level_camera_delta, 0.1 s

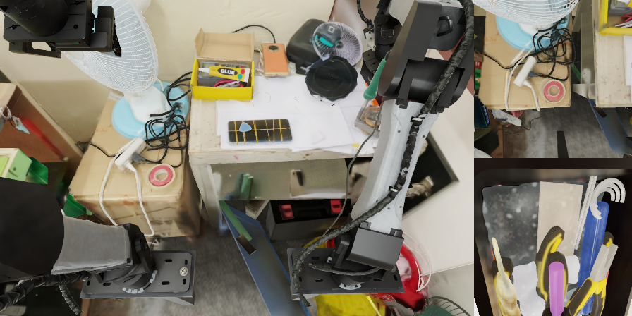R 408 492 577, 43 89 11, 88 -45 13, 7. L -238 257 361, -1 89 45, 100 1 1, 93. Camera 550, 0 85 53, 100 1 0

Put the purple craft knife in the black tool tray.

R504497505502499498493 L500500500
